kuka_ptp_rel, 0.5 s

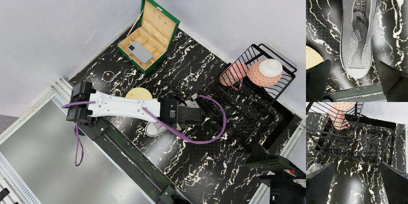R joints -3 62 73 -32 -14 -4, 335 -284 346, 92 19 -34, 20 -98 -2, 84. L joints -52 113 96 -60 -10 -30, 257 1 104, 28 -6 -96, -34 -94 -4, 83. Camera 149 -5 763, 18 16 -97, 67 -74 0

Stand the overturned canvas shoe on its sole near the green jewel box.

L: PTP_REL {A1 -0.29, A2 -0.03, A3 -0.32, A4 0.33, A5 -0.04, A6 -0.03}
L: GRIP(83.6)
